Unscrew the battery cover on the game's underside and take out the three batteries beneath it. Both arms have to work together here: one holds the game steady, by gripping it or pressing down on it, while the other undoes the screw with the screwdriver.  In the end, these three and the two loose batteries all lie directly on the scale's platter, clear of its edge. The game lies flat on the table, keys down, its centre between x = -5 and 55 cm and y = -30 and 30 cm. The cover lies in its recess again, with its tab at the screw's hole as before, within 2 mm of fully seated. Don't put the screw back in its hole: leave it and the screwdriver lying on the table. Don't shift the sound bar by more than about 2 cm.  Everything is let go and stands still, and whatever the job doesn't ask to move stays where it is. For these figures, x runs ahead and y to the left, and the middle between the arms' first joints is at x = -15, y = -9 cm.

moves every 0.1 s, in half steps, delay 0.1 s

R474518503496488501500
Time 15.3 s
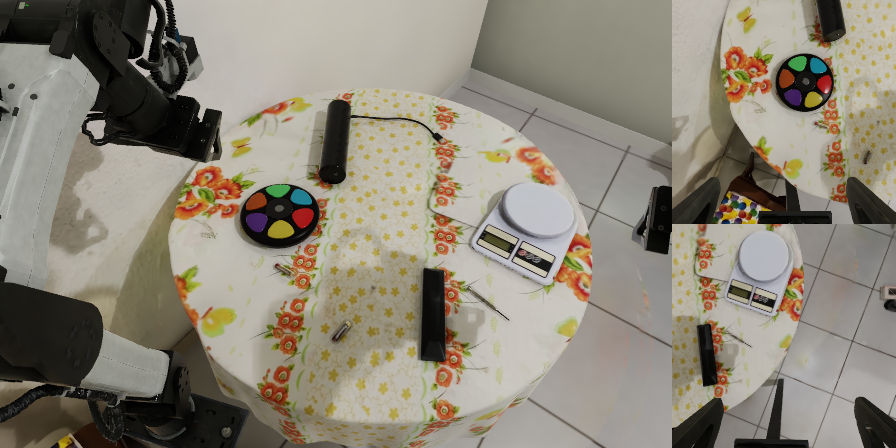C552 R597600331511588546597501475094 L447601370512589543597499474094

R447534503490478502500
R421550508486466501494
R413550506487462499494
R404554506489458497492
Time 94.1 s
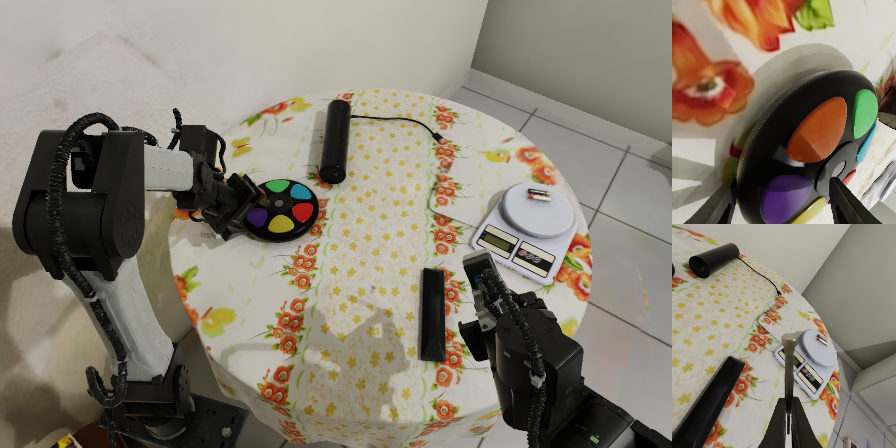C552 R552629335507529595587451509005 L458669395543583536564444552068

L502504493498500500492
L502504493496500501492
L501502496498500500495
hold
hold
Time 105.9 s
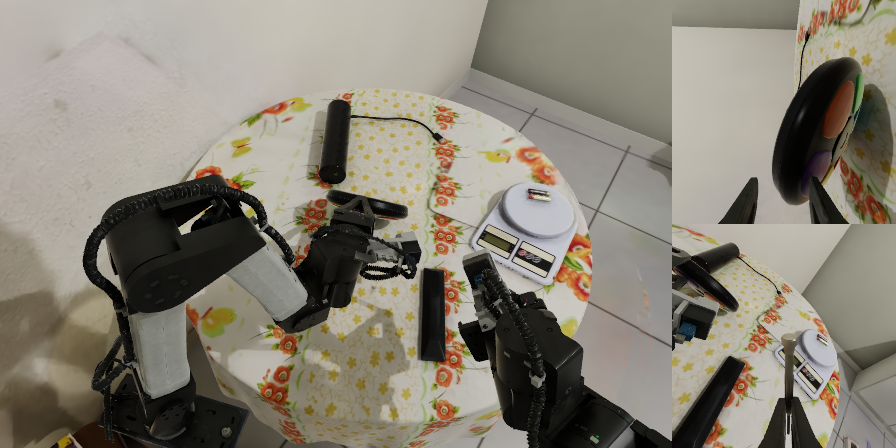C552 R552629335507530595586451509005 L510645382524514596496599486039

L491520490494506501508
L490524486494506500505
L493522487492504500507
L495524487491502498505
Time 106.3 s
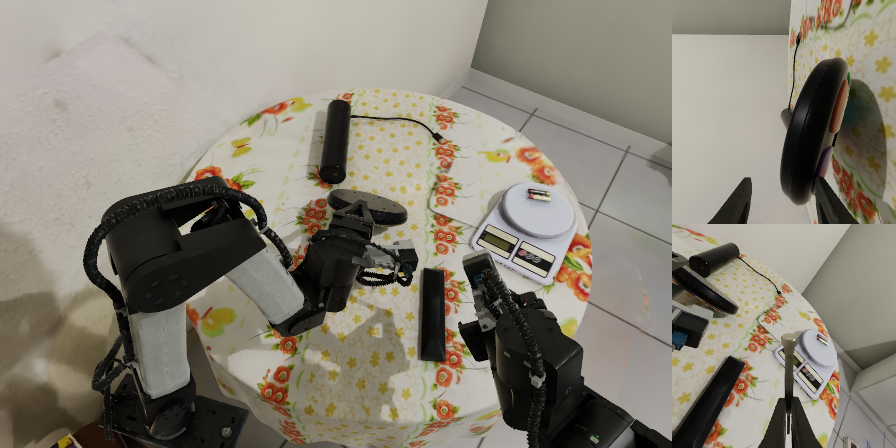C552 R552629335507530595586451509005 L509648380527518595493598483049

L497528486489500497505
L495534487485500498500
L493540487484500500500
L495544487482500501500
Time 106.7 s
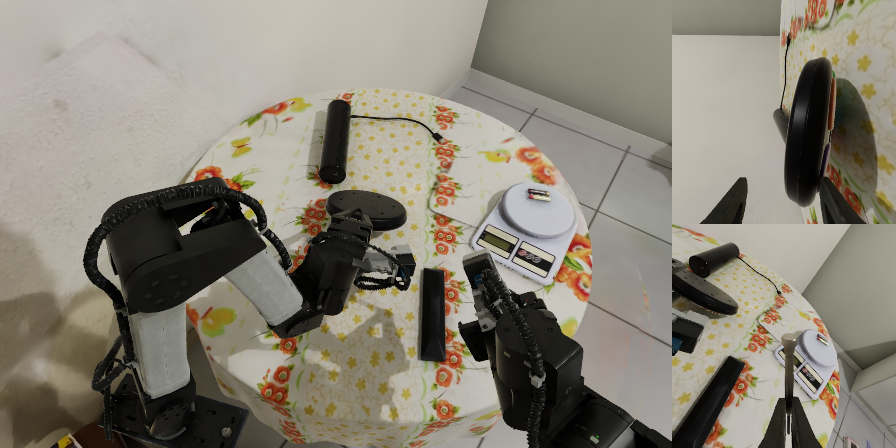C552 R552629335507530595586451509005 L509651379527522594492598479054

L495546487482498501500
L495546487482498502500
L497546488480498503500
L498542490482498501500
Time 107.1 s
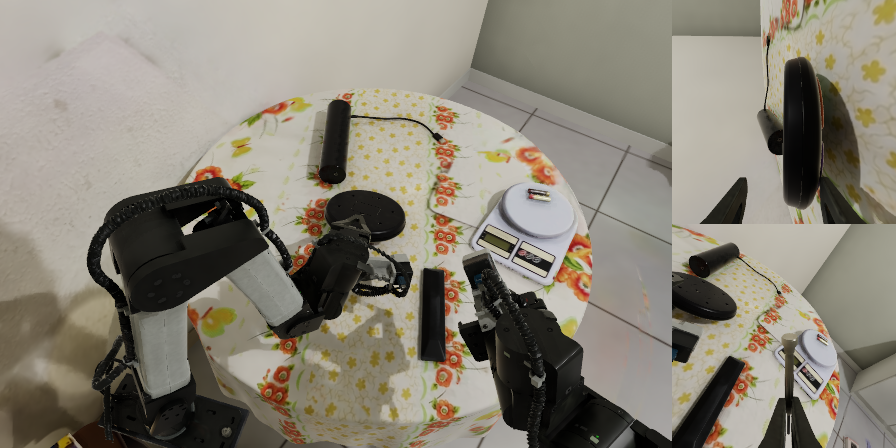C552 R552629335507530595586451509005 L508658378527531591489595471054

L500538494482498501500
L503534497483498498500
L503528497485498498500
L505522497487498497500
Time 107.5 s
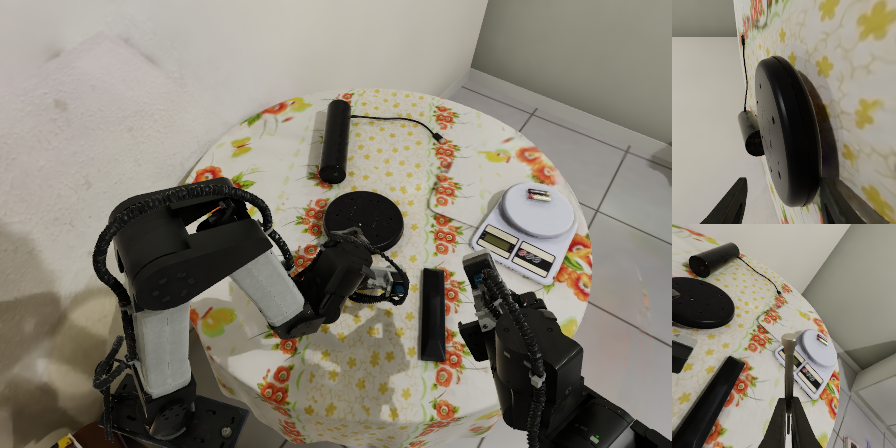C552 R552629335507530595586451509005 L507665376526541587485591462054

L500514485491498496500
L496510476493496496500
L492506467495496497500
L487504464
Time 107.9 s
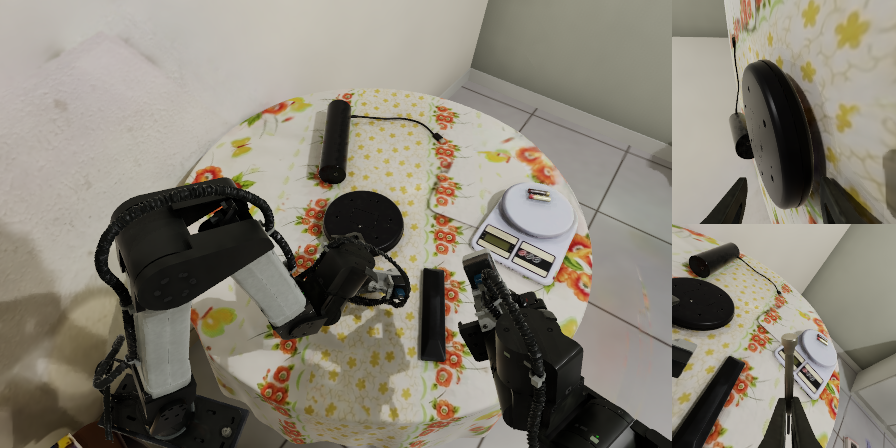C552 R552629335507530595586451509005 L508667374527543586486590459054

L480500468498494499500
L479492483500492498500
L480492485501492498500
L480492485501492498500
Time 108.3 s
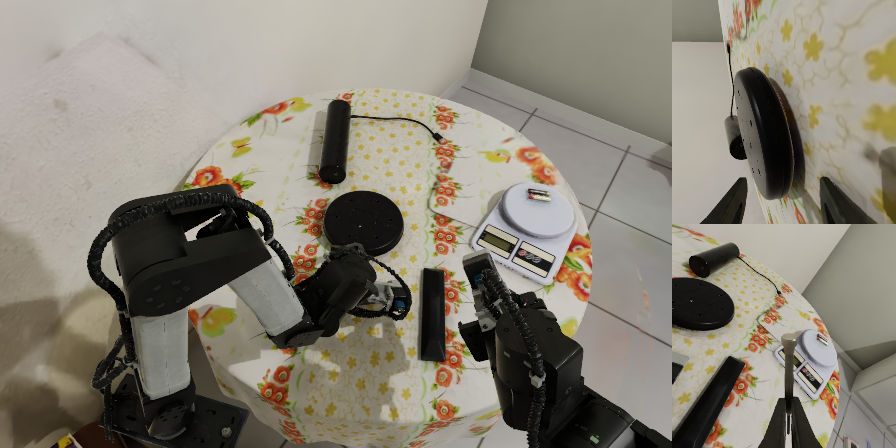C552 R552629335507530595586451509005 L508668370528545585485589457054

L479492481501492498500
L478492479501492498500
L479492483502492500500
L481492488502492500500
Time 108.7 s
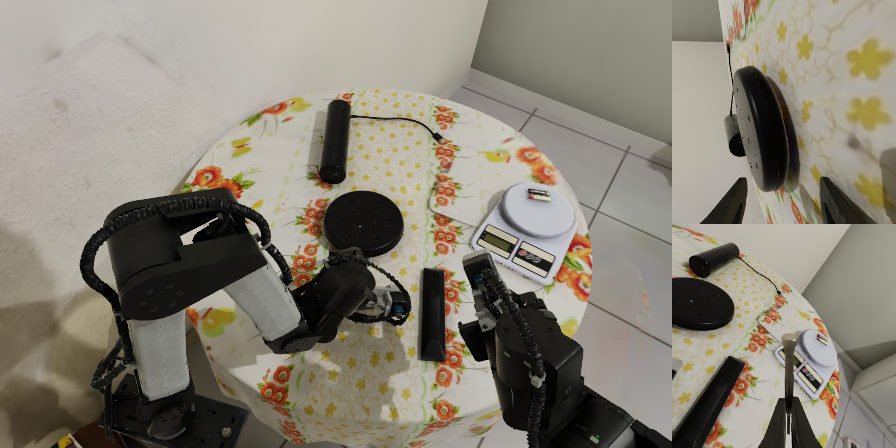C552 R552629335507530595586451509005 L507668367528545585485589457054

L482492494502492500500
L483492496502492500500
L483492496502492500500
L483492496502492500500
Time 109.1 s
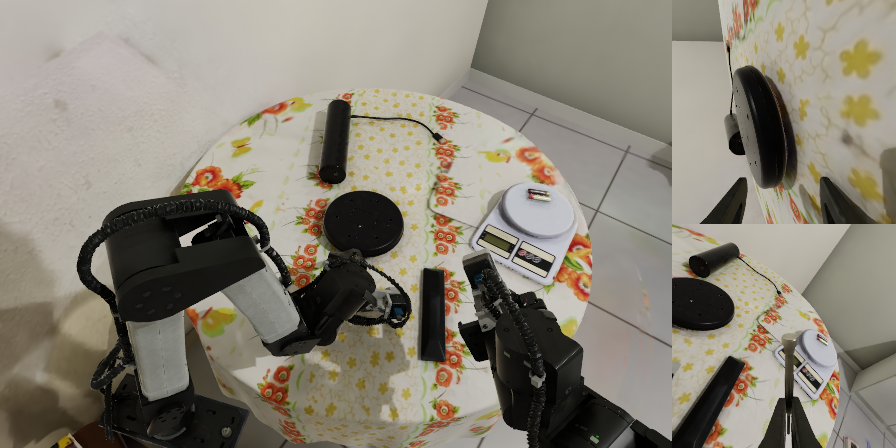C552 R552629335507530595586451509005 L507668366528545585485589457054

L487492497501494498500
L492494500
L496498501
hold
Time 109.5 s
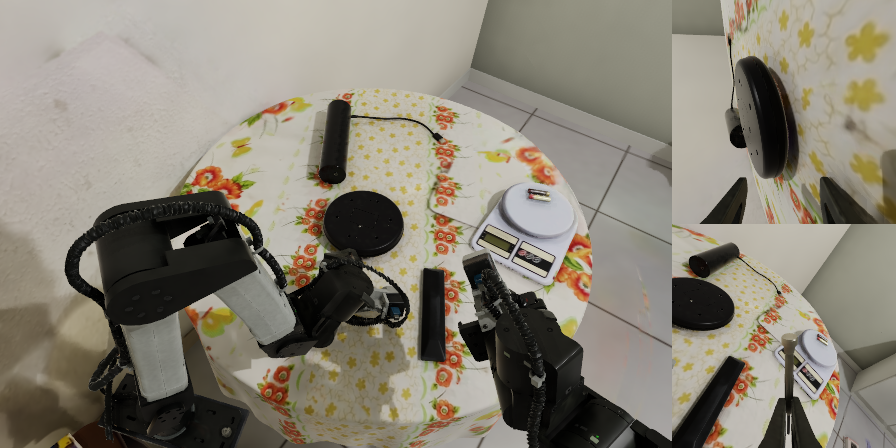C552 R552629335507530595586451509005 L505667366526544586487590458054

hold
hold
L500474500
L500448500
L502428501
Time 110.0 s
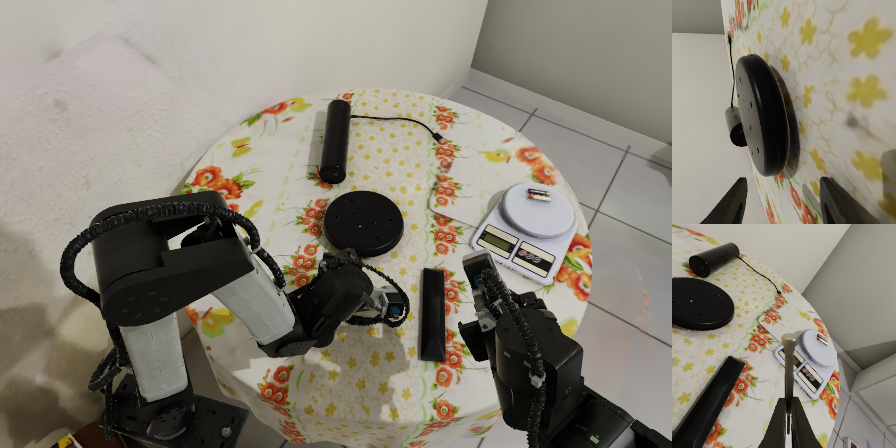C552 R552629335507530595586451509005 L504664366526544586488590458054

L503428503496500501500
R500502500 L506448509487494497500
L507464513478490493500
L508480516470486487507
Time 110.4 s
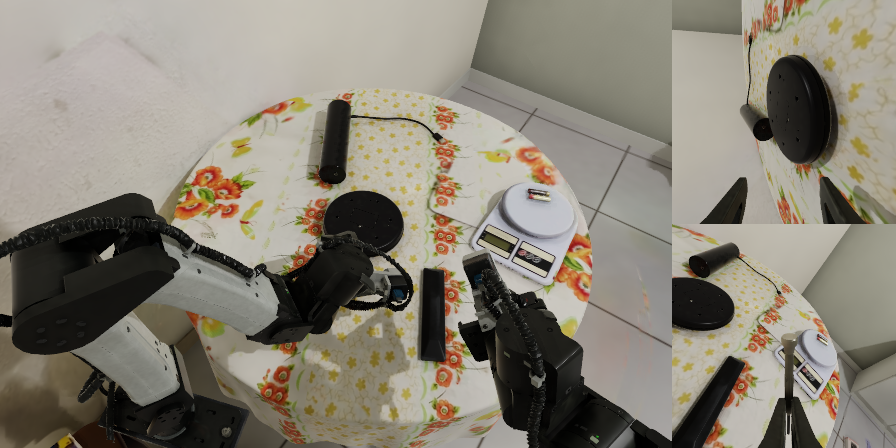C552 R552629335507530595586451509005 L505653366526543586492590457054

R500502502 L507490519463484483507
L505494521457478478508
L507494521452474473505
L509496520448468468507
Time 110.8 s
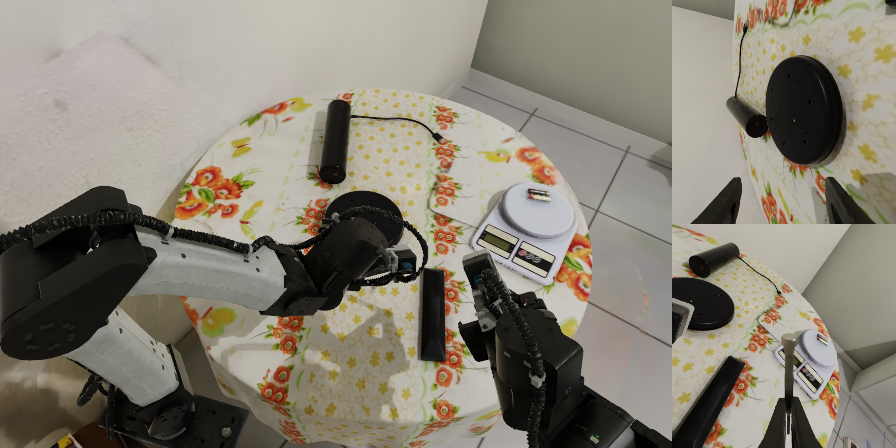C552 R552629335507530595586451509005 L506649369522554582505583444063

L507502521444464467505
L505516519439458470508
L502526518435454471506
L501528514435450473507
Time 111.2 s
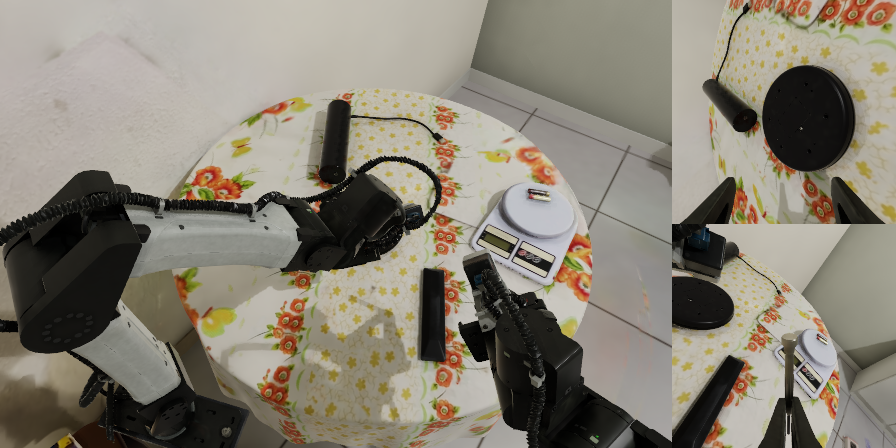C552 R552629335507530595586450509005 L508645375518567572531566432072

L501530510437448473505
L500530508438446474507
L498530509438442476505
L498530507441440478507
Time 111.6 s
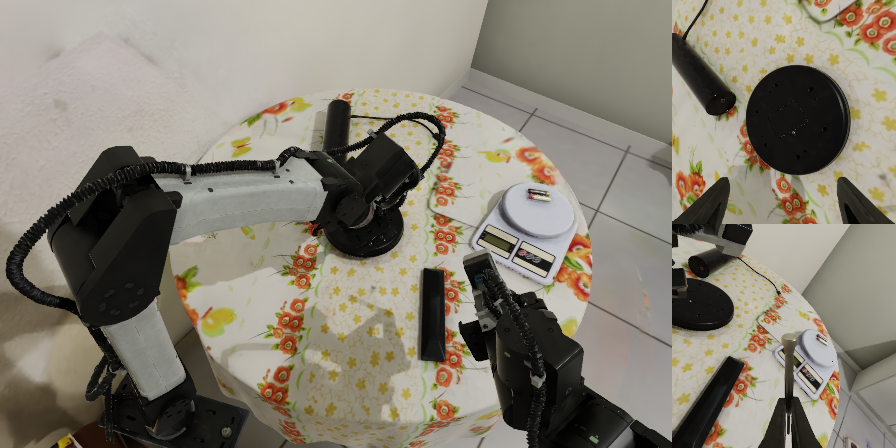C552 R552629335507529595587451509005 L509645379512581557558542430081

L497530505441438480505
L497532503442436484506
L497532503443434486500
L494534501443432488505
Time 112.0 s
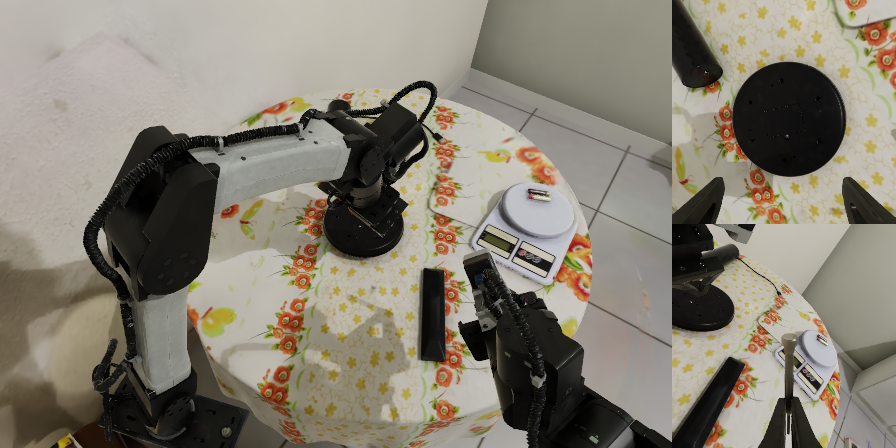C552 R552629335507529595587451509005 L511646383507591541581519444088

L491534498442432490500
L491534496444432491500
L490536494445432493500
L490538494446436497500
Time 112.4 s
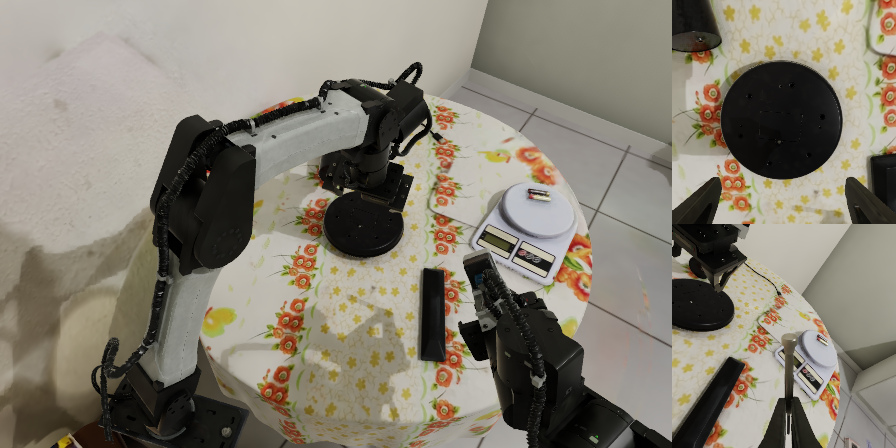C552 R552629335507529595587451509005 L512647388504597524596503472092

L491540496448438499500
L494556508457456501500
L494570516466472503500
L492562508474486504500
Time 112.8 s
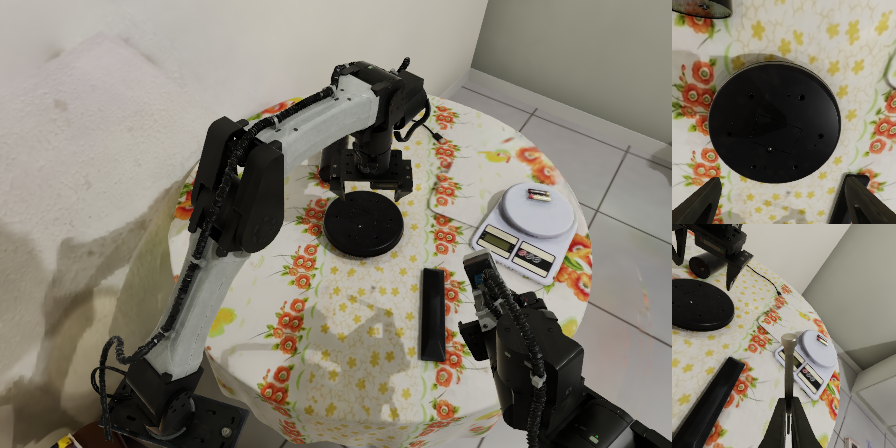C552 R552629335507529595587451509005 L514652393503600509600497500092

L491546496480494503500
L491524488484498502500
L491518488486498501500
L491518490486498501500
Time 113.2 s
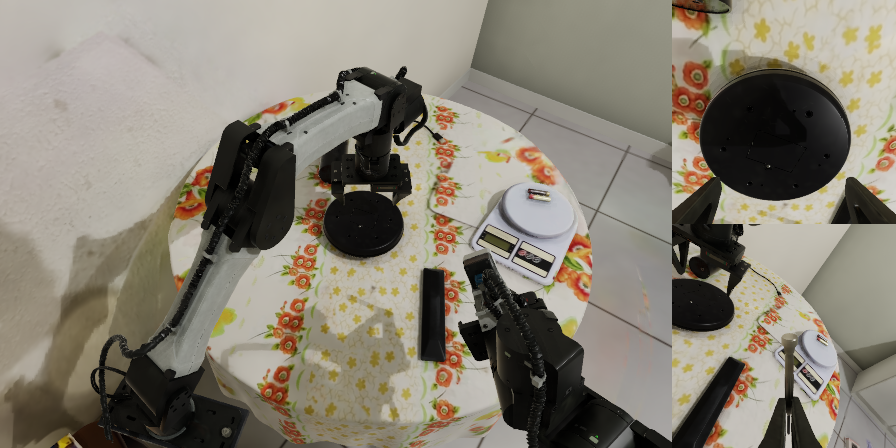C552 R552629335507529595587451509005 L514656394501600507600498502092

L491518490486498501500
L492516492488498501500
L492516494490500502500
L495510495494500501500
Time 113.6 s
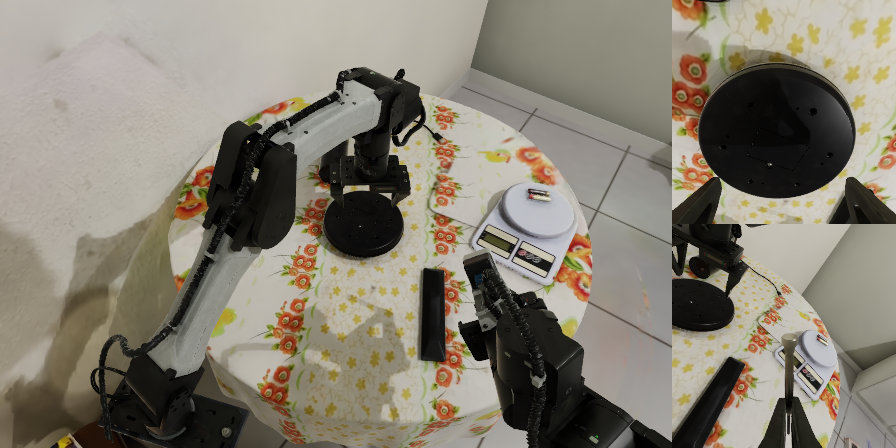C552 R552629335507529595587451509005 L513657393501600503600499503092

L500504498
hold
hold
hold
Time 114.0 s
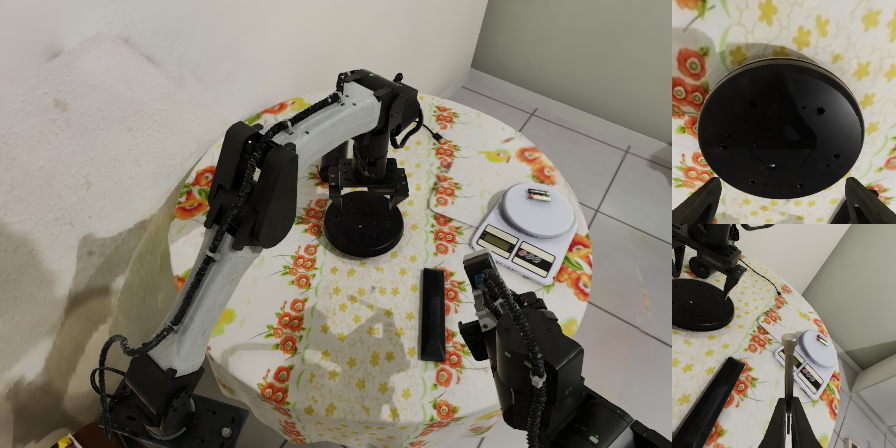C552 R552629335507529595587451509005 L512658393501600500600499504092

L500514502
L500528502
L500538502
L500542502
L506534507
L506528509505500495500
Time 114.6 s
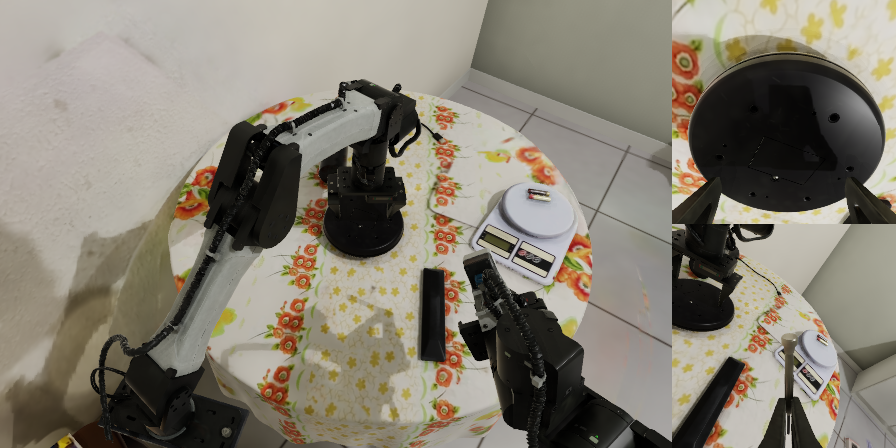C552 R552629335507529595587451509005 L511663392499600498600501504092

L507524511505500495500
L506526509505500495500
L504518509
L504518507
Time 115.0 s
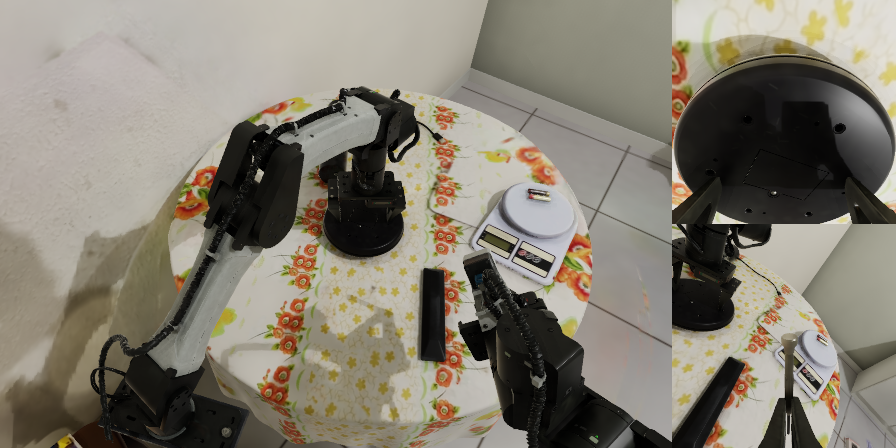C552 R552629335507529595587451509005 L512665392500600498600500504092

L504518507
L504518507
L498518492504522499500
L493518479504544499500
L490518468504562499500
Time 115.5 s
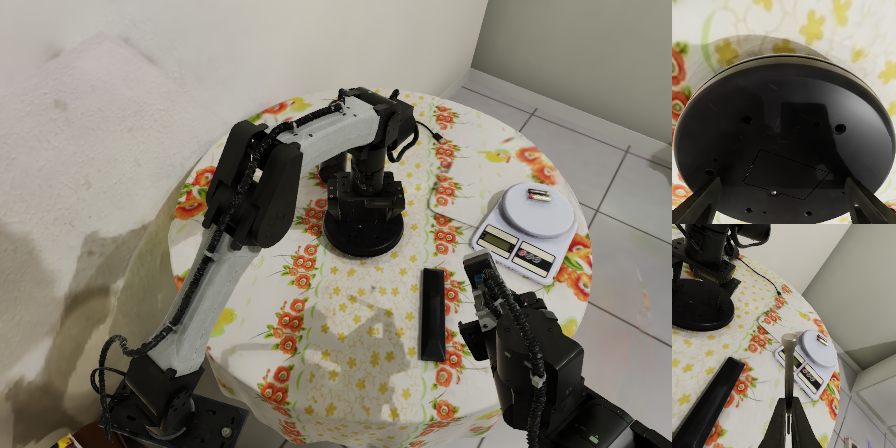C552 R552629335507529595587451509005 L511665392501600499600499500092

L489518457502574501500
L485520450501578504500
L484520444499582504500
L483520440500584506500
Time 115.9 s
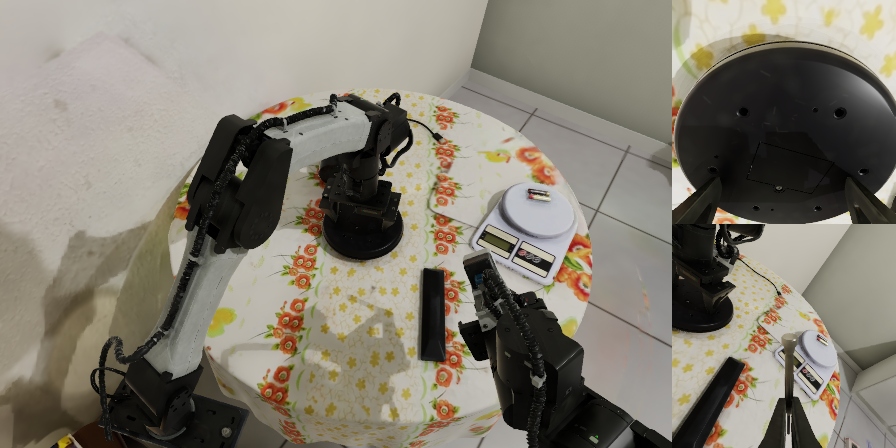C552 R552629335507529595587451509005 L510665388503600501596497471092

L482520438500584506500
L482518437500584506500
L483518434498584507500
L483518434498586507500
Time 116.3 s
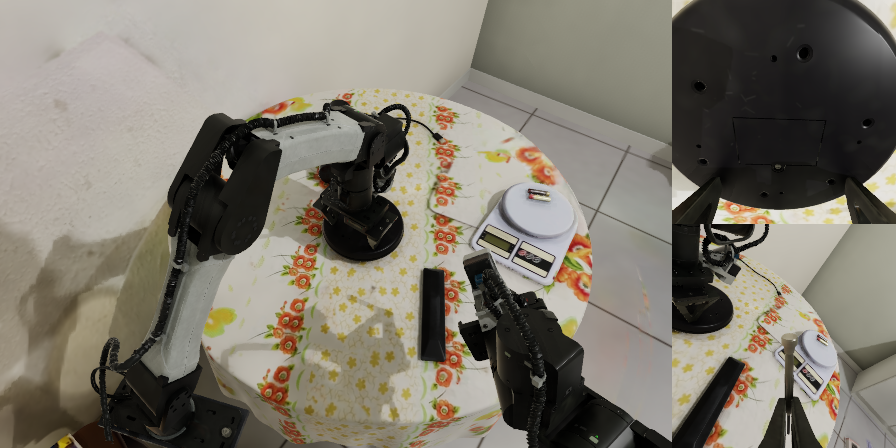C552 R552629335507529595587451509005 L507666382502600502579499438092

L485516434497586505500
L488514435499586502500
L494510436498586500500
L495508433496586499500
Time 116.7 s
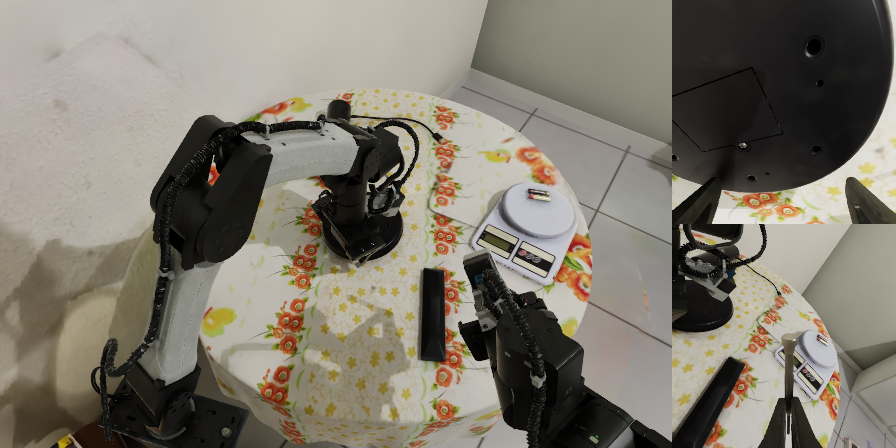C552 R552629335507529595587451509005 L502667375499600502546503411092

L497508431495586497500
L502508444495564495500
L508508457495544495500
L513508468494526493500
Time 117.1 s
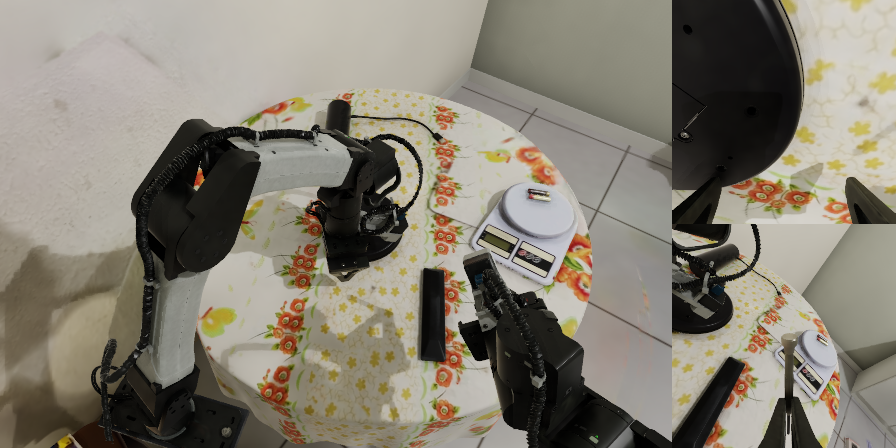C552 R552629335507529595587451509005 L500667370497600502520503402092

L515508471494518493500
L515494471496514493500
L515480471496514493500
L515466471496512493500
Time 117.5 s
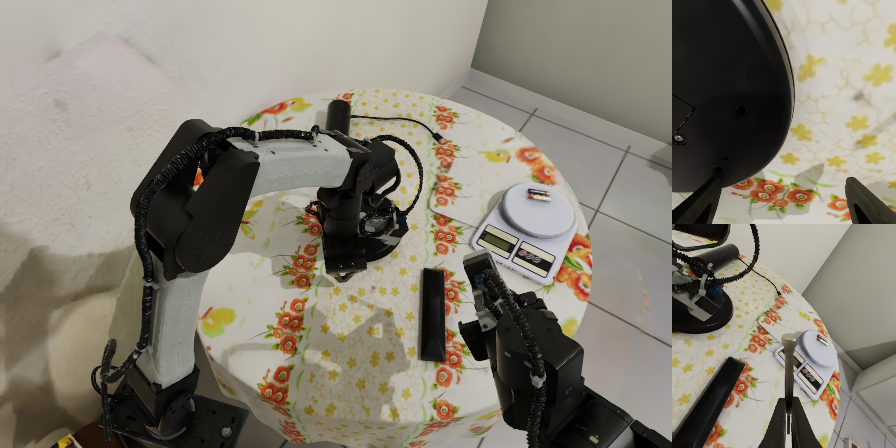C552 R552629335507529595587451509005 L500667369497600502515502401092

L515454471496512493500
L514442474496510493500
L511436477497508495500
L508444482500506494500
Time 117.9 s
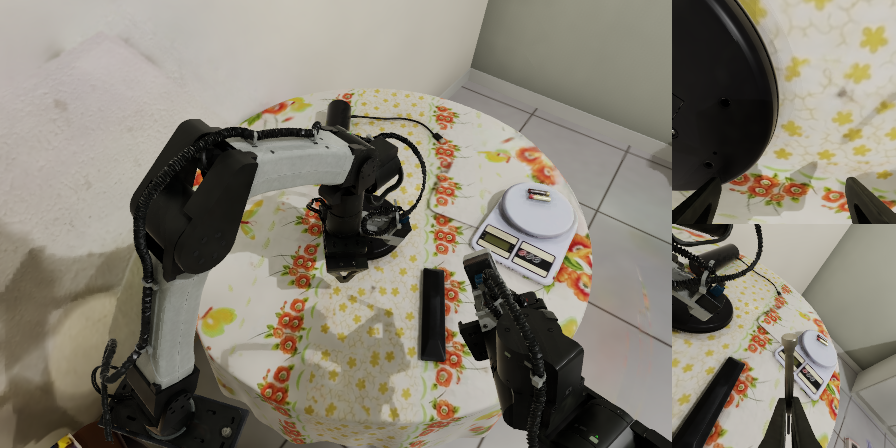C552 R552629335507529595587451509005 L501664368497600499513500401092

L508454483502506493500
L506466482502506493500
L509472485502506493500
L509472487502506493500
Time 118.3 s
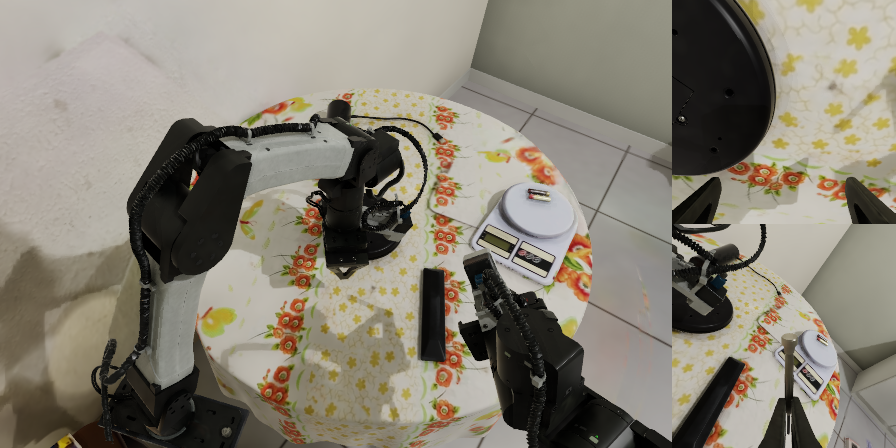C552 R552629335507529595587451509005 L501661367497600498513499401092

L509472487502506493500
L508476490503506495500
L506484492
L501496498
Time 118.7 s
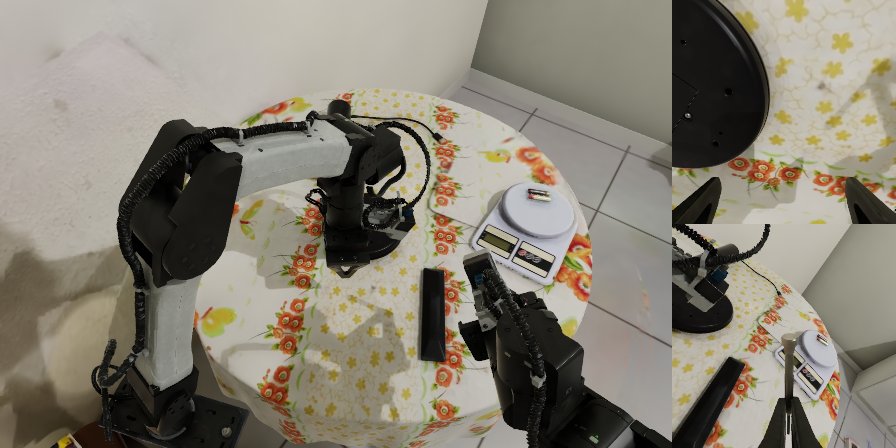C552 R552629335507529595587451509005 L502658366500600500511500401092

hold
hold
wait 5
L501480504500498500500
L503458505501496498500
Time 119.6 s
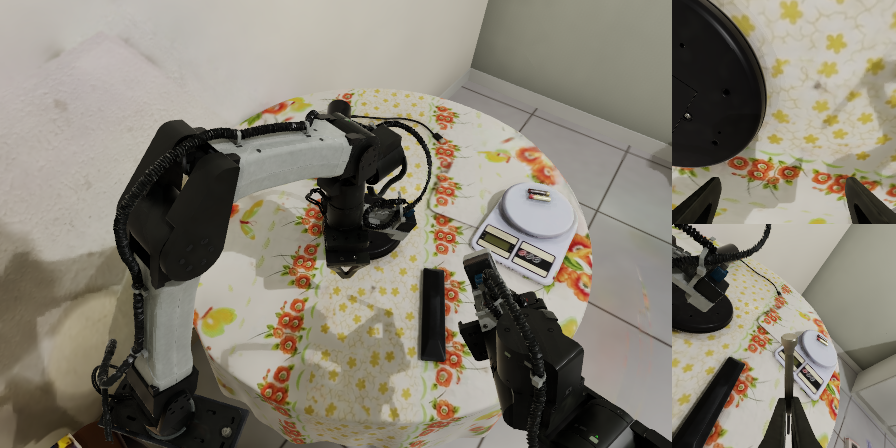C552 R552629335507529595587451509005 L502657365500600500510500401092

L517456527505482495500
L525468543506470492500
L539486566507450488500
L545506581507436486500
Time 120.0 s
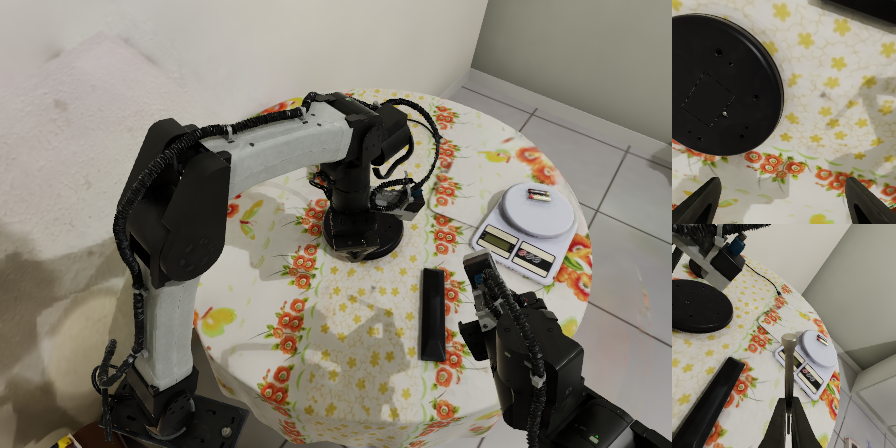C552 R552629335507529595587451509005 L508648371506600506518505402092

L550524601505420480500
L556528614510410475500
L560530623513410468500
L563532628514412466500
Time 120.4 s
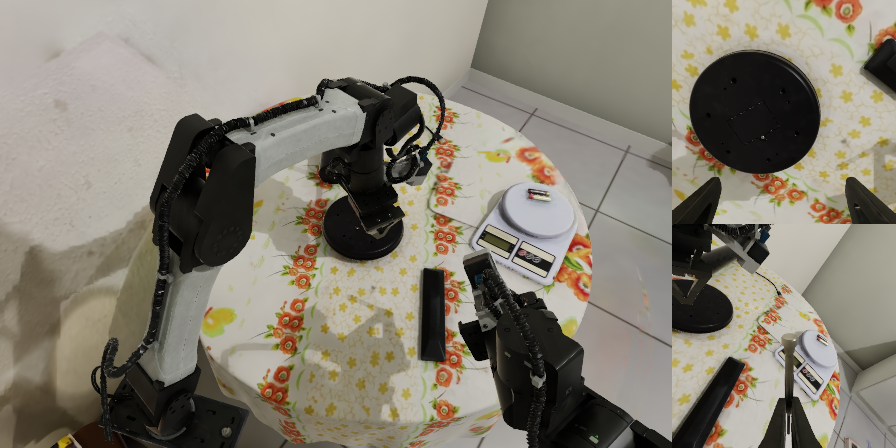C552 R552629335507529595587451509005 L515650384512599512552505415092

L555538620511426470500
L547544614510438475500
L540546599508458483500
L533544591507470488500
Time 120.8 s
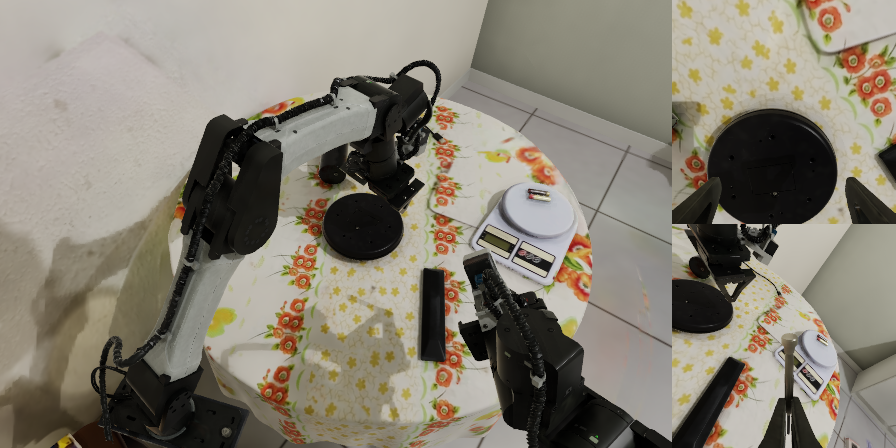C552 R552629335507529595587451509005 L522653397517597519573501431092

L531540583508480490500
L525538574508486492500
L521548565509488494500
L520556561510490491500
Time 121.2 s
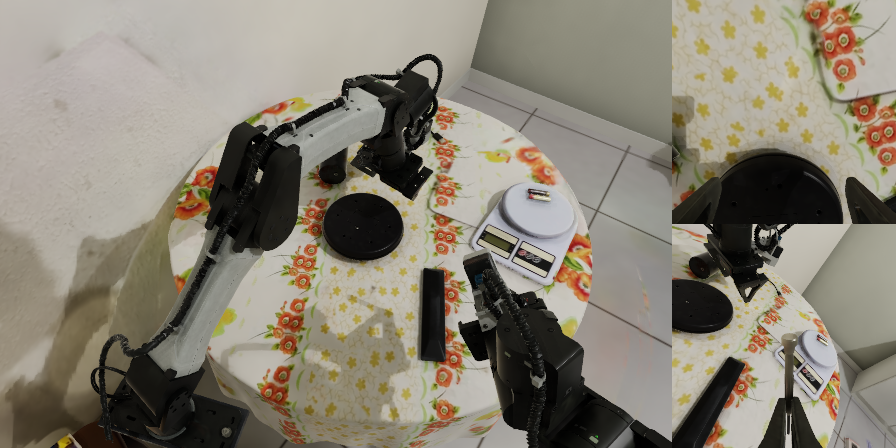C552 R552629335507529595587451509005 L527657407521595524577499437092

L508572541505492497500
L499580527500492500500
L492582517499492502500
L489584513497492503500
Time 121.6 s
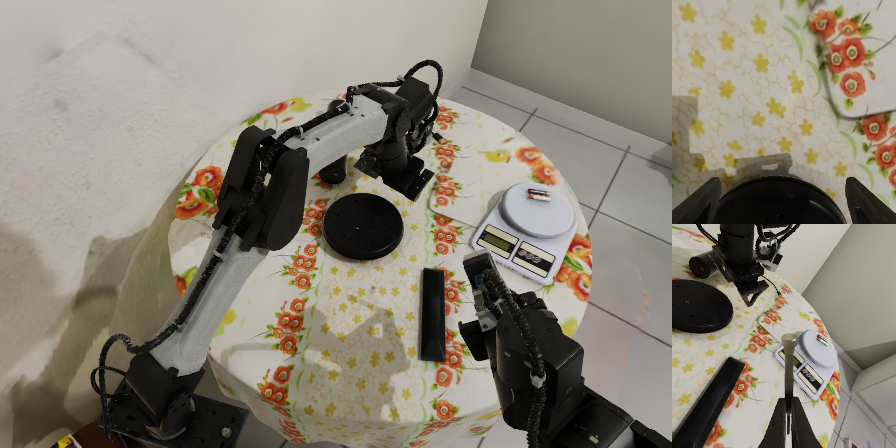C552 R552629335507529595587451509005 L528662409521595525578499437092

L492570517499492502500
L495554522500492500500
L498542525503492497500
L501536529505492497500
